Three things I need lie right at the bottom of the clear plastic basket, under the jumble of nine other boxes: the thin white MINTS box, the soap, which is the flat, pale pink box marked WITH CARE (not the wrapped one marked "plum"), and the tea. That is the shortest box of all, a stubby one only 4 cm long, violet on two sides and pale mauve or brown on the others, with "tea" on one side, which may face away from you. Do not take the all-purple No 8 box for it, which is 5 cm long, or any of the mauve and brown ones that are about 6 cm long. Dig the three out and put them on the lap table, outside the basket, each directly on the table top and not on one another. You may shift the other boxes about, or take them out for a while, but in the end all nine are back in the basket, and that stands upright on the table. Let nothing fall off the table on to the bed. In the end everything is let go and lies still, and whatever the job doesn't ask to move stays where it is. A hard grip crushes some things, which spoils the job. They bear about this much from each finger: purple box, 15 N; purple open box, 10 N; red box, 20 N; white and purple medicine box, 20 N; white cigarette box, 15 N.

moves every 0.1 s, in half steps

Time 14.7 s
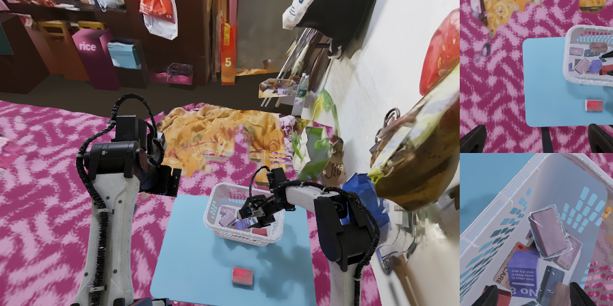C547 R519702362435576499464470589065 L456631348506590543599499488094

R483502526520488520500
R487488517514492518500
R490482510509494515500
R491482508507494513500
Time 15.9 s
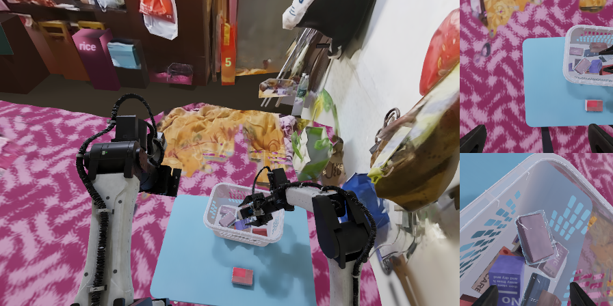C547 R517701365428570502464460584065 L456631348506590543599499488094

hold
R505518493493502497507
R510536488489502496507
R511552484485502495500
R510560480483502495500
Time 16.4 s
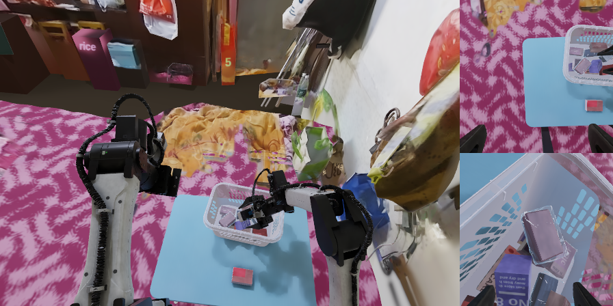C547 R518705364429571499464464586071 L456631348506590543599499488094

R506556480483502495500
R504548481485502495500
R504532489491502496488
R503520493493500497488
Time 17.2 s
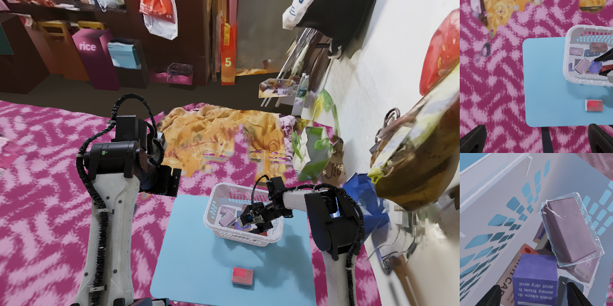C547 R519713361430571495463471588060 L456631348506590543599499488094

hold
R500500502
R500498502500500498472
R500498502500500498472
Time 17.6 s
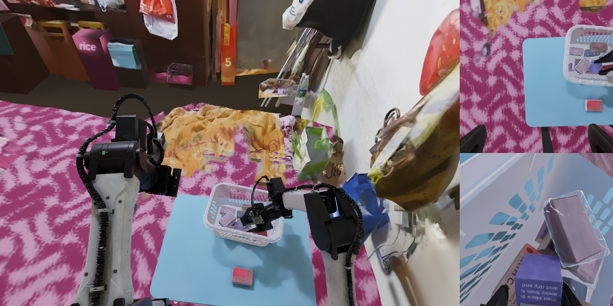C547 R519713361430572494463471588040 L456631348506590543599499488094

R501496504500502500485
R501496504
R500498502
hold
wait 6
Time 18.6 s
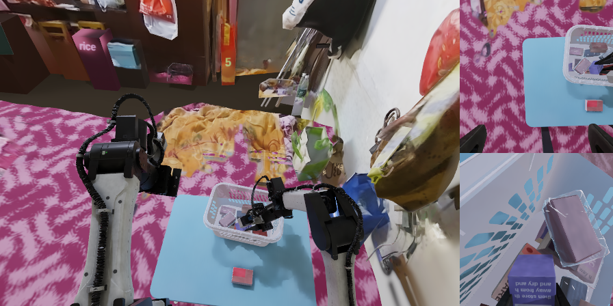C547 R519713361430572494463472589032 L456631348506590543599499488094

hold
hold
hold
R498498502502500500494
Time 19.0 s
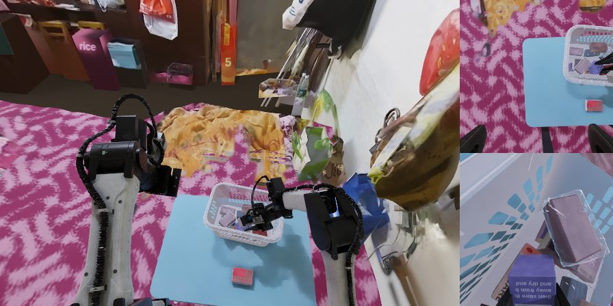C547 R519713361430572494464472589031 L456631348506590543599499488094

R498498502502498500494
hold
hold
hold
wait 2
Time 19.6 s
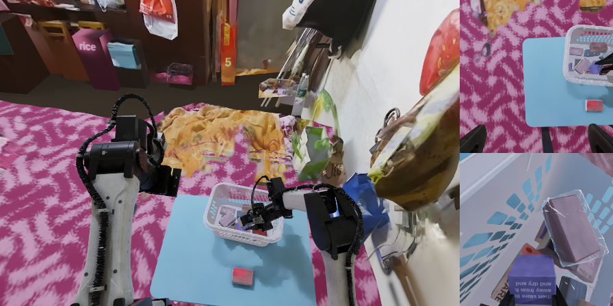C547 R519713361430572494464472589029 L456631348506590543599499488094

hold
hold
hold
hold
hold
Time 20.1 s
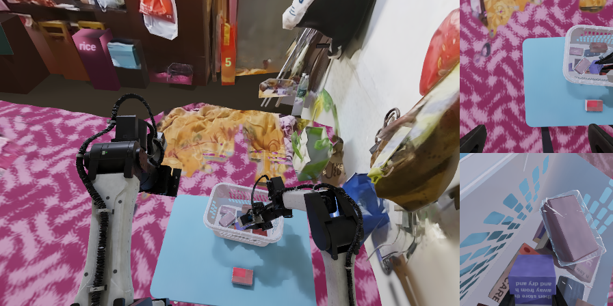C547 R519713362430571495464471588029 L456631348506590543599499488094

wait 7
R500488502502502500500
R500476508506502501500
R498458513511502502500
R496442519515500503500
R495444517515500503500
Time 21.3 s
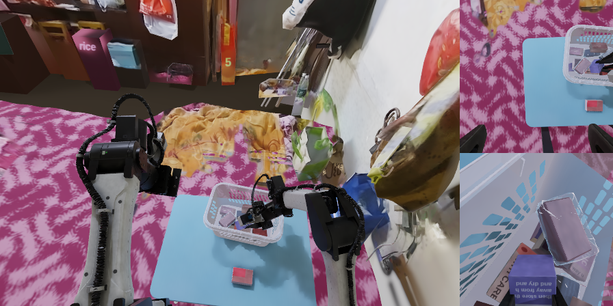C547 R519711362430571496463469588029 L456631348506590543599499488094

R496454513513500502500
R498468511508502500500
R499474506506502501500
R500476508506502501500
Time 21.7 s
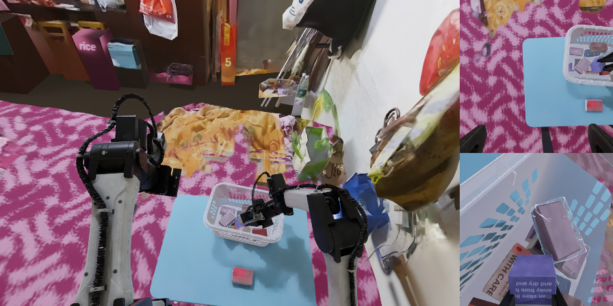C547 R518709363430571498463467587029 L456631348506590543599499488094

R499474506506500501500
R499478506
R501486504
R500494500
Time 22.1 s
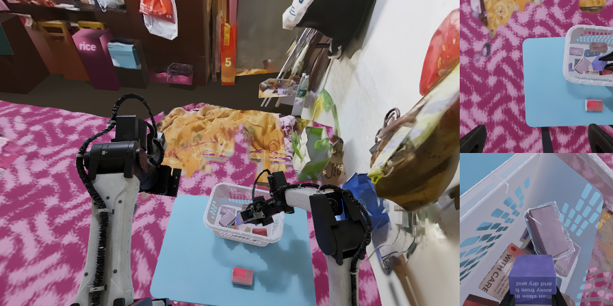C547 R518706364430571500464464586029 L456631348506590543599499488094

hold
hold
R517492482477516486500
R532482467454530472500
R542480465443542460500
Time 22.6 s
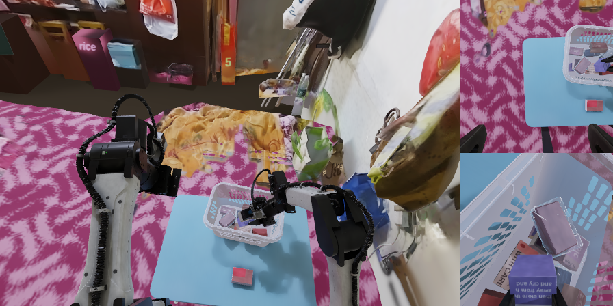C547 R521704362435576497467476592029 L456631348506590543599499488094

R545484471442548454500
R549500468445550448500
R549510462444550444500
R549516462449548439500
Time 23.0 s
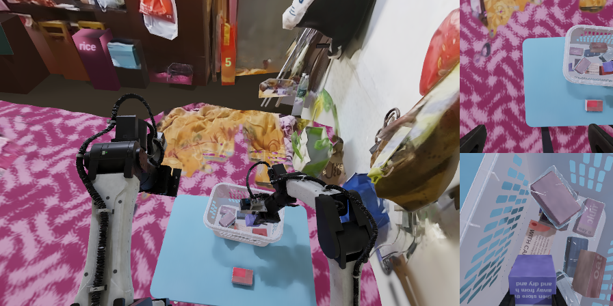C547 R527701361452587491487503599029 L456631348506590543599499488094

R549518462453548436500
R550528464459546435500
R548540466461544434500
R538554474468536441500
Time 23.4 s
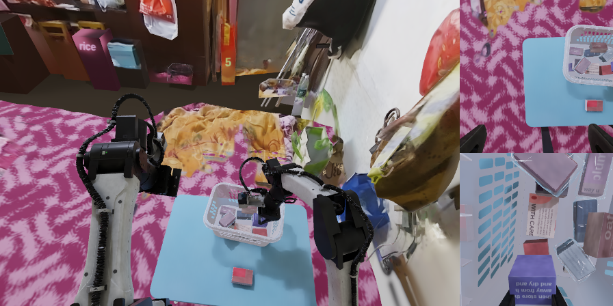C547 R532699360474596487510516598029 L456631348506590543599499488094

R528564478474528450500
R520570480478518463500
R515572483482512473500
R510560488486508482500
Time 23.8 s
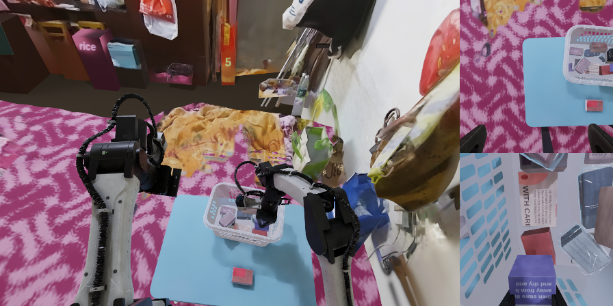C547 R535705359487598482522520595029 L456631348506590543599499488094

R506548487489506486500
R502538489492504489500
R500534490492502491500
R500534490493500493500
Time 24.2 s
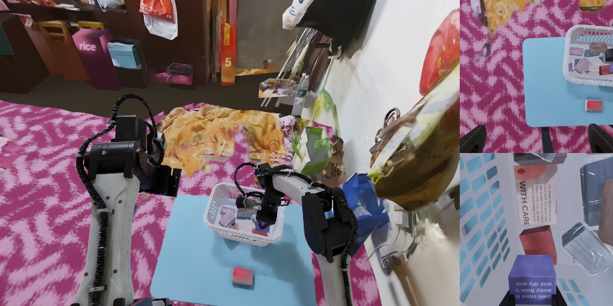C547 R535707359489598481524521595029 L456631348506590543599499488094

R500534490493500493500
R500530492493500493500
R501520494495500495500
R500508500
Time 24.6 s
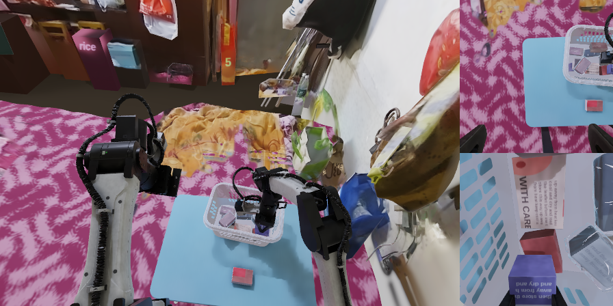C547 R535711357492597478524523594029 L456631348506590543599499488094

hold
hold
hold
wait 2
R500516492494500499500
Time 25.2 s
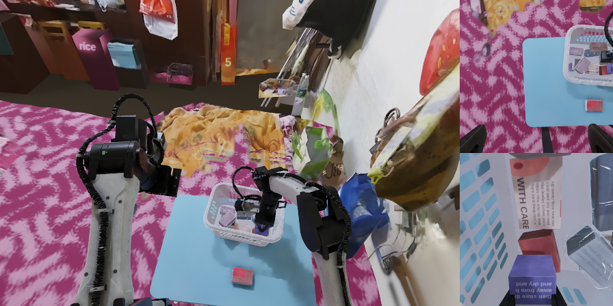C547 R535711358492597478524523594028 L456631348506590543599499488094

R502532489489500498500
R502532487489500498500
R502522487491500498500
R500504492
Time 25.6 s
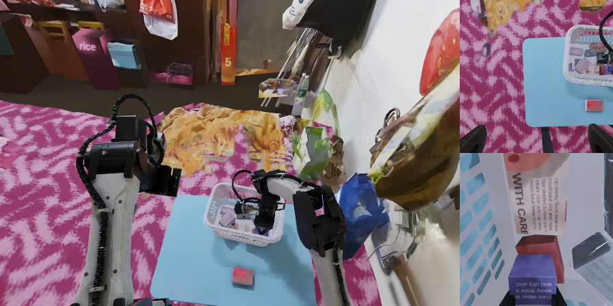C547 R535715357493597475525526593028 L456631348506590543599499488094

R499498496
R499500494498500500532
R499500494498500500532
R498486498502500502518
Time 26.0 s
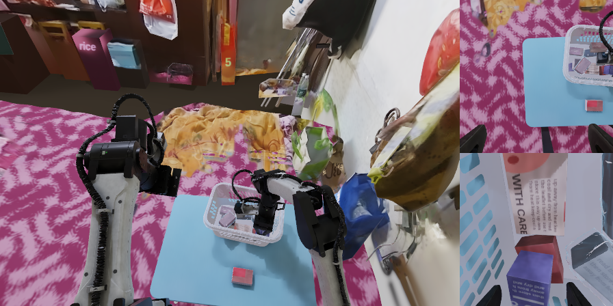C547 R535715357493597475525526593059 L456631348506590543599499488094

R495468507507500503500
R494452511511500504500
R491434518518500507500
R469418520516478517500
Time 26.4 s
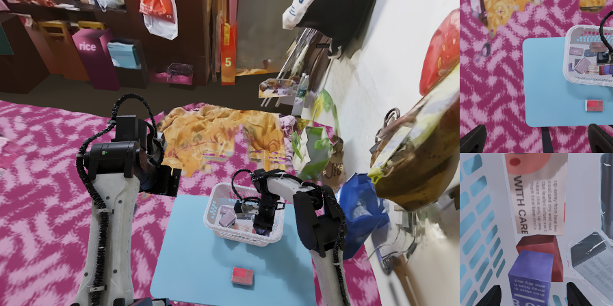C547 R535713358493597476524525594060 L456631348506590543599499488094

R449408520514456528500
R428416518511440535500
R416428510508432539500
R417448502505430538486
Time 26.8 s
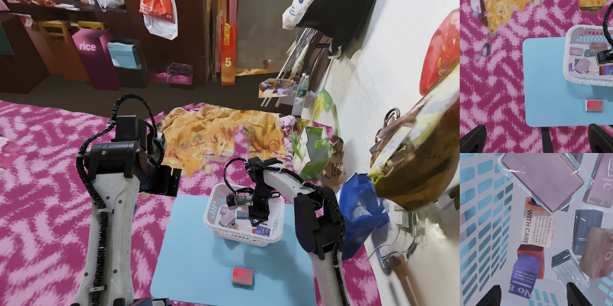C547 R525701363486597482497518598057 L456631348506590543599499488094

R418466498503430536486
R421484493501430535492
R423490493501430536500
R425490494505432536509
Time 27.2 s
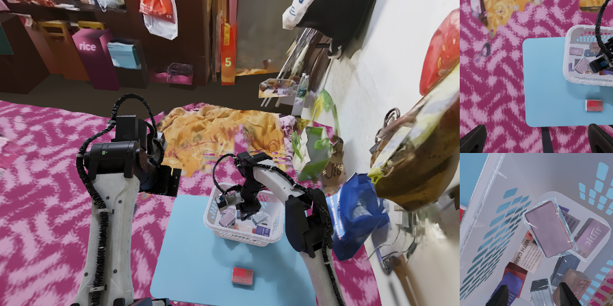C547 R513699365478596480464512593048 L456631348506590543599499488094

R426488498507434535509
R433494501508444531506
R440504504508454529500
R460520496504468522500
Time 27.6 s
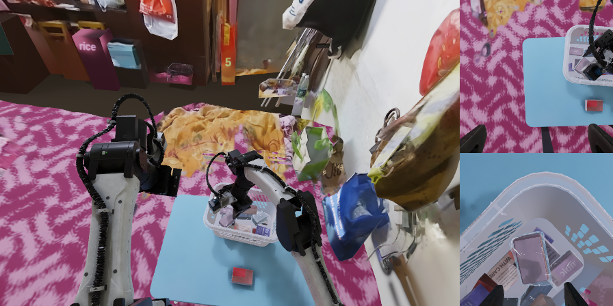C547 R504699366473594479442502581055 L456631348506590543599499488094

R475532497501480516500
R484524499500488512500
R486522501500492512500
R487518498500492510500
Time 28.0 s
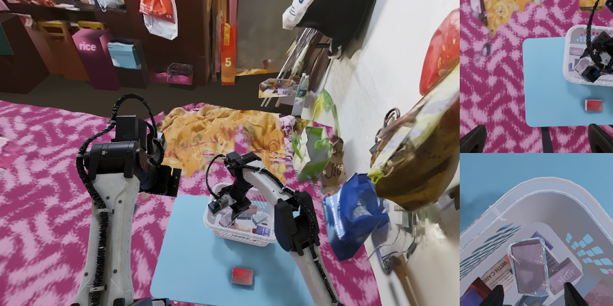C547 R503701366472593478438500578055 L456631348506590543599499488094

R487514498500494510500
R487512498500494510500
R487512498500494510500
R490510500500496508500
